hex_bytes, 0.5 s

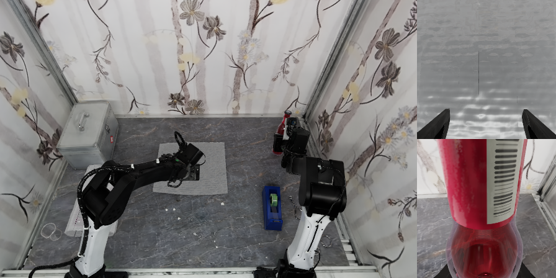R 326 794 664, -1 43 90, 100 4 -1, 49. L -94 873 526, 0 87 49, 100 0 1, 84. Camera 891, 1 78 63, 100 -1 0

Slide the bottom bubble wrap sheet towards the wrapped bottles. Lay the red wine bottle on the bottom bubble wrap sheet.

7985515AF81A5C97EBAFA61E85F7277F278D7FA1C0
